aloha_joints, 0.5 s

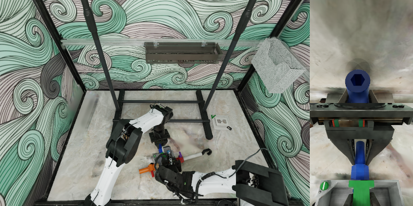R joints 74 102 41 10 46 40, 225 12 61, 82 21 -54, 25 -97 1, 17. L joints -36 134 105 -73 13 -51, 299 34 26, -29 -8 -96, 26 -96 0, 20. Camera -52 74 844, 63 -1 -78, -1 -100 1
[-0.629, 2.335, 1.834, -1.270, 0.229, -0.888, 0.20, 1.288, 1.785, 0.709, 0.167, 0.797, 0.703, 0.18]

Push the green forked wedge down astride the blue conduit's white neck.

[-0.629, 2.335, 1.834, -1.270, 0.229, -0.888, 0.00, 1.291, 1.809, 0.690, 0.235, 0.804, 0.697, 0.00]
